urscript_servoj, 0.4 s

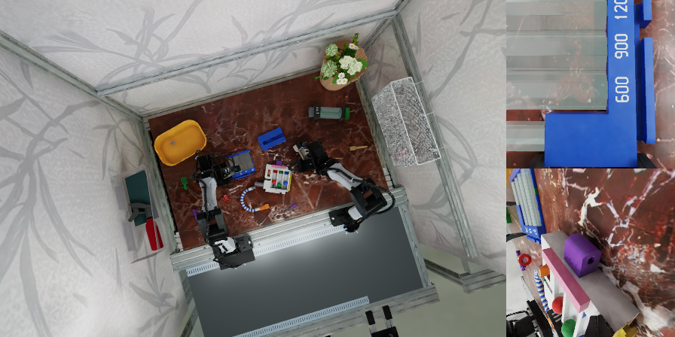R joints 18 105 47 -5 -45 36, 303 -82 38, 9 77 -63, -7 -62 -78, 0. L joints 0 118 73 -44 30 87, 363 221 17, 1 -50 -87, -100 -4 1, 61. Camera 285 116 1378, 5 -1 -100, -27 -96 0
servoj([0.3143, 1.8257, 0.8206, -0.0835, -0.7849, 0.6233]) # right
rq_move(255) # right
servoj([-0.0031, 2.0595, 1.2732, -0.7699, 0.5274, 1.5208]) # left
rq_move(88) # left

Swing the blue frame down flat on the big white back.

servoj([0.3186, 1.8041, 0.8386, -0.1264, -0.7702, 0.6307]) # right
servoj([-0.0039, 2.0101, 1.3107, -0.8573, 0.5278, 1.5219]) # left
rq_move(127) # left
